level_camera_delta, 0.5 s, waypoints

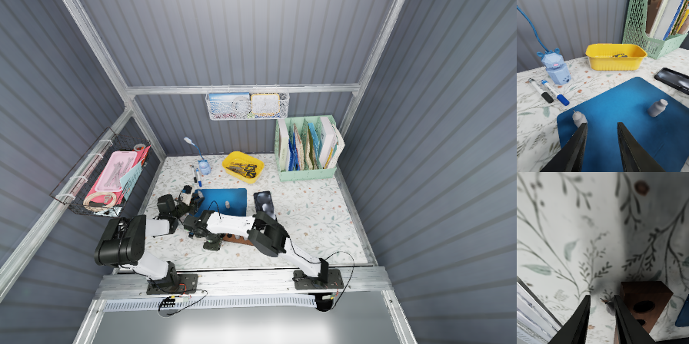R -201 872 279, 0 100 0, 18 0 98, 30. L -314 809 496, 48 36 80, 86 -1 -51, 41. Camera 892, -1 77 63, 100 1 0

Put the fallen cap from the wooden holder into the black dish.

R502507497501499500501 L500500500500500500499
